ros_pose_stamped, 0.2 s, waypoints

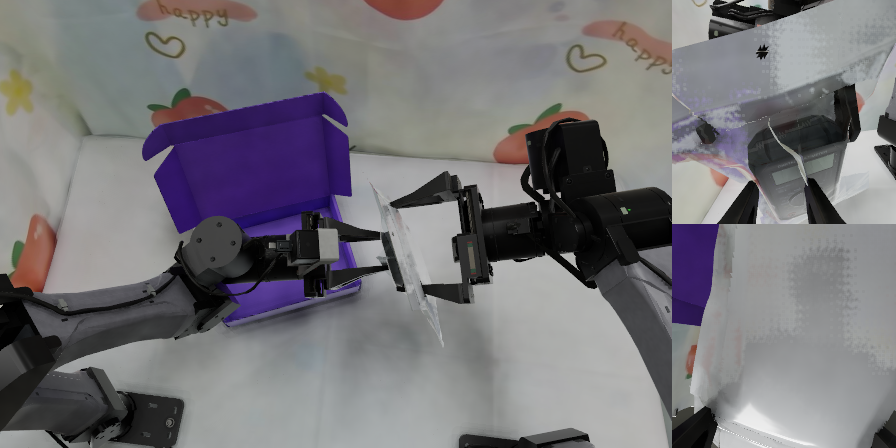R 223 -81 275, -11 92 -37, -96 -19 -20, 92. L 226 -53 235, 14 -98 10, -97 -16 -20, 36. Camera 36 -23 786, 37 4 -93, 11 -99 0
right_pose: {position: {x: 0.2234, y: -0.0808, z: 0.2755}, orientation: {x: -0.674, y: 0.480, z: 0.376, w: 0.417}}
right_gripper: {position: 0.0919}
left_pose: {position: {x: 0.2265, y: -0.0534, z: 0.2349}, orientation: {x: 0.459, y: -0.487, z: 0.608, w: 0.427}}
left_gripper: {position: 0.0357}

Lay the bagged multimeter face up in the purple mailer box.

right_pose: {position: {x: 0.2272, y: -0.0860, z: 0.2706}, orientation: {x: -0.676, y: 0.482, z: 0.372, w: 0.414}}
right_gripper: {position: 0.0920}
left_pose: {position: {x: 0.2276, y: -0.0527, z: 0.2350}, orientation: {x: 0.457, y: -0.488, z: 0.611, w: 0.423}}
left_gripper: {position: 0.0000}
